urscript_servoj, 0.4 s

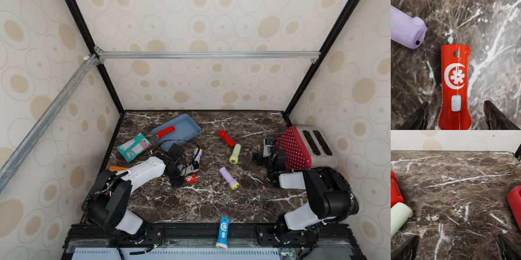R joints 2 90 22 39 3 0, 381 -296 69, 88 -1 -48, 0 -100 2, 93. L joints -30 86 48 -38 12 39, 231 129 53, 9 -30 -95, -94 -34 2, 63. Camera -124 68 879, 63 -1 -78, 0 -100 1
servoj([0.0371, 1.5626, 0.3891, 0.6798, 0.0599, -0.0047]) # right
rq_move(0) # right
servoj([-0.5194, 1.5032, 0.8329, -0.6630, 0.2168, 0.6753]) # left
rq_move(82) # left

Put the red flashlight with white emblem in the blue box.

servoj([-0.5311, 1.5743, 0.8060, -0.5538, 0.2162, 0.6732]) # left
rq_move(80) # left
